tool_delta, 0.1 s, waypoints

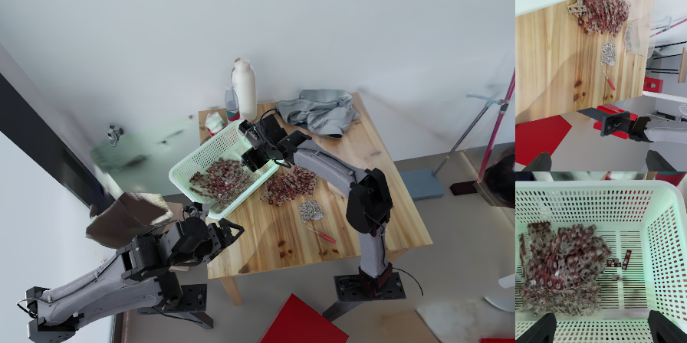R -33 797 595, -46 76 45, 69 0 72, 79. L -87 761 287, 65 62 43, 61 -77 19, 79. Camera 976, -2 84 55, 100 2 0

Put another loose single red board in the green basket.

R502499496501501500501 L500499500500500500501
